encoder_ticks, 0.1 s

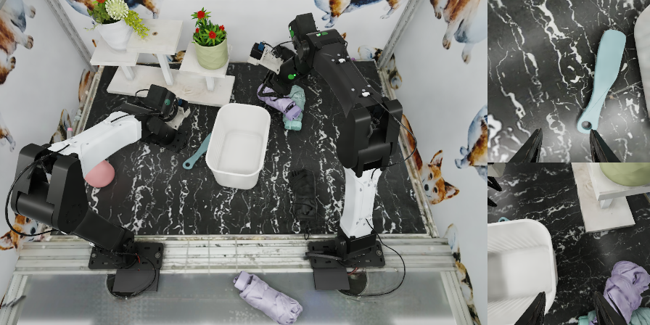R joints 15 118 115 -62 -34 -48, 440 -86 201, 18 63 -76, 95 -31 -3, 47. L joints -20 90 60 -39 2 4, 325 181 90, 33 -14 -93, -42 -91 -1, 45. Camera -151 -31 835, 47 1 -88, -1 -100 -1
2213,3395,3359,1338,1661,1501,47,1821,3067,2729,1603,2067,2099,45

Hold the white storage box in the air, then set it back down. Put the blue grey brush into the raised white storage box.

2238,3480,3496,1172,1648,1417,46,1799,3102,2770,1540,2069,2118,44
